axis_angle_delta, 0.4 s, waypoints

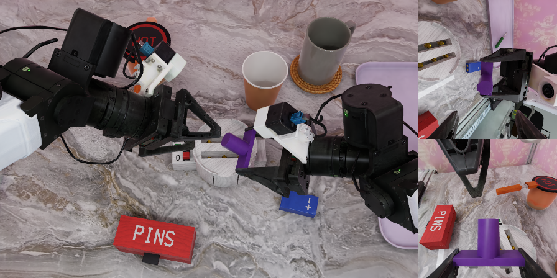R 261 -46 149, 23 90 -36, 97 -24 2, 66. L 260 31 202, 0 -81 -59, -13 -58 80, 64. Camera -5 1 723, 45 2 -89, 1 -100 -2

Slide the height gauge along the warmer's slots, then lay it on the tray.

right position: -0.5 0.0 0.0; rotation: 0.68 -0.03 0.73 1.3; gripper: 2.4
left position: 0.0 0.0 0.0; rotation: 0.47 0.88 0.01 0.2; gripper: 6.4
